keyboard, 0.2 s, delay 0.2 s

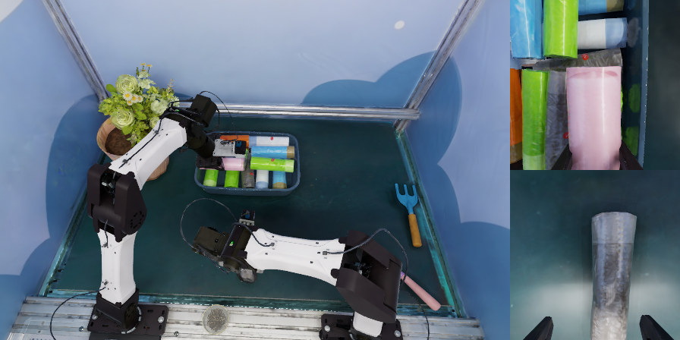R -37 787 258, 2 94 33, 98 4 -17, 72. L -110 729 527, 35 93 14, -6 17 -98, 34. Camera 870, -1 82 57, 100 1 0

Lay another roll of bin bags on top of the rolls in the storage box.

R> r1 L> x6
